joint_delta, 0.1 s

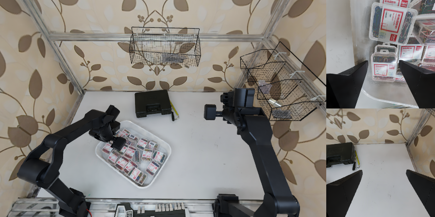R joints -1 71 75 -45 0 0, 356 -313 283, 77 -2 -64, -3 -100 0, 86. L joints -17 99 70 -61 -6 8, 295 232 65, 2 10 -99, -43 -90 -10, 59. Camera -57 -56 791, 64 1 -77, 1 -100 0

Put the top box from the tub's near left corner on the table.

L500502496505500502501
